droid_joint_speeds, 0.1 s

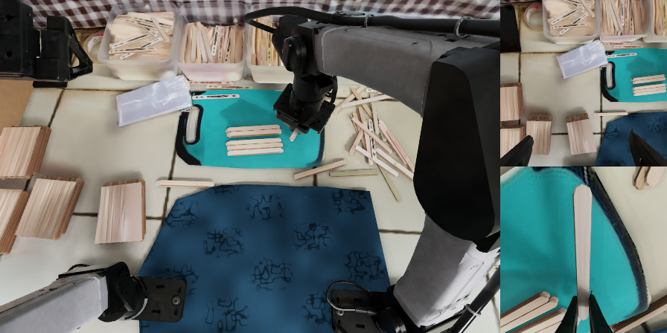R joints 25 117 84 -55 2 53, 350 -71 35, 3 -1 -100, -47 -88 -1, 10. L joints 12 77 94 -82 6 11, 276 271 299, 45 0 -89, -1 -100 0, 92. Camera 53 2 555, 36 4 -93, 6 -100 -2

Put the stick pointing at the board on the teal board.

[0.01, -0.03, -0.01, 0.04, 0.01, 0.05, 0.96, 0.00, 0.00, 0.00, 0.00, 0.00, 0.00, 0.00]
